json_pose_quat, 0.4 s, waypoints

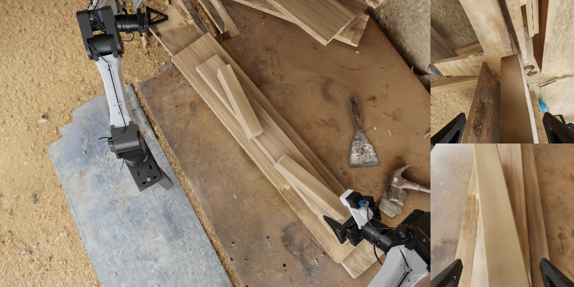R 422 -118 103, -16 70 -70, 98 17 -5, 86. L 289 699 0, 92 -36 -17, 5 -33 94, 88. Camera 106 5 1004, 12 22 -97, 87 -49 0
{"right": {"position": [0.422, -0.118, 0.103], "rotation": [0.311, -0.601, -0.699, -0.231], "gripper": 0.086}, "left": {"position": [0.289, 0.699, 0.000], "rotation": [0.472, 0.688, 0.337, 0.436], "gripper": 0.088}}

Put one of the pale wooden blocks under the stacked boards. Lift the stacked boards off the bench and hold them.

{"right": {"position": [0.423, -0.118, 0.095], "rotation": [0.305, -0.595, -0.708, -0.227], "gripper": 0.005}, "left": {"position": [0.291, 0.702, 0.012], "rotation": [0.453, 0.704, 0.327, 0.438], "gripper": 0.007}}
